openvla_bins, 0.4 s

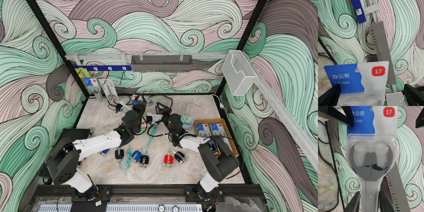R -8 -2 817, -49 -71 50, 24 -67 -71, 29. L -114 -29 779, 2 -78 63, 31 -59 -75, 95. Camera 883, -1 -64 -77

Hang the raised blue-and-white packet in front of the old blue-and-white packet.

128 128 128 127 128 127 61 128 128 128 128 128 128 255
